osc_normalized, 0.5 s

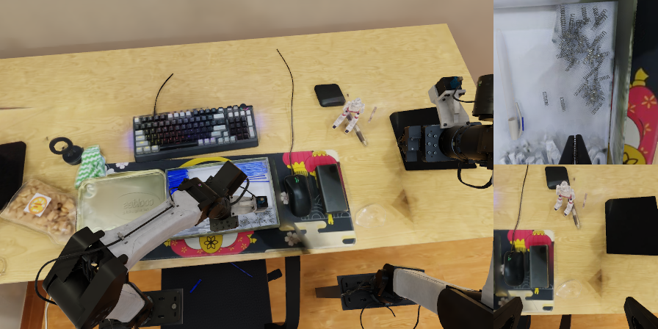R 276 -355 637, 47 -1 -88, 0 -100 1, 95. L 219 65 382, 7 -23 -97, -100 -4 -7, 3. Camera 9 28 1214, 39 -2 -92, -7 -100 -1

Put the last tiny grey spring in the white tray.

[0.000, 0.000, 0.000, 0.000, 0.000, 0.000, -1.00, 0.103, 0.020, -0.126, -0.018, 0.005, 0.105, 1.00]
